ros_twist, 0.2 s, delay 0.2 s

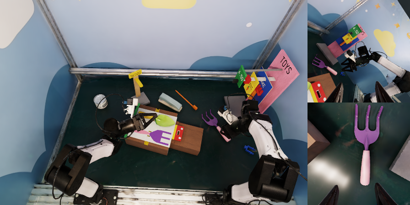R 322 -323 113, 30 20 -93, 57 -82 1, 53. L 302 42 263, 35 -92 18, -56 -6 82, 51. Camera -100 17 963, 56 4 -83, 4 -100 -1

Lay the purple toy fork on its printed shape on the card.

right_twist: {linear: {x: -0.003, y: 0.022, z: -0.044}, angular: {x: 0.04, y: -0.04, z: 0.01}}
right_gripper: {position: 0.054}
left_twist: {linear: {x: 0.005, y: -0.002, z: -0.002}, angular: {x: -0.01, y: 0.00, z: 0.01}}
left_gripper: {position: 0.052}
